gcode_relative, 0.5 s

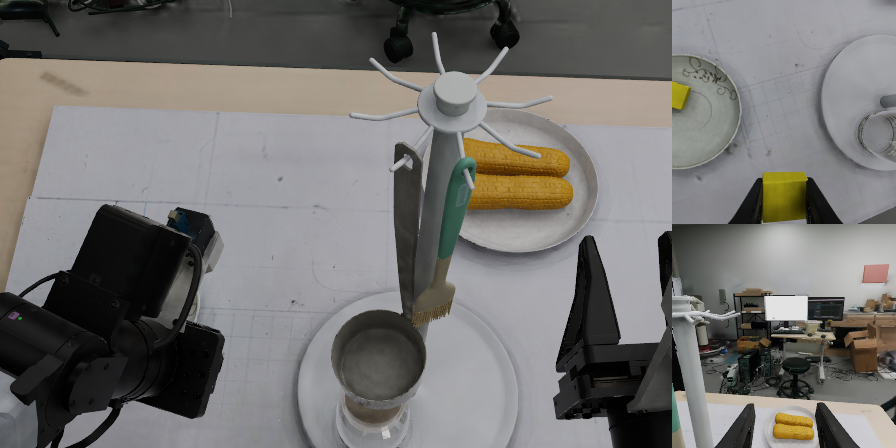R 214 -183 348, 98 11 19, 11 -99 0, 46. L 243 111 108, 40 -24 -88, -31 -95 11, 31. Camera -74 -21 818, 54 3 -84, 5 -100 0

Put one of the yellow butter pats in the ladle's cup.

T1 G91 G1 X0.0 Y0.0 Z0.0 A0.0 B0.0 C0.0 S45.8
T2 G91 G1 X-34.9 Y-48.3 Z46.2 A-3.3 B-15.2 C-9.1 S27.7
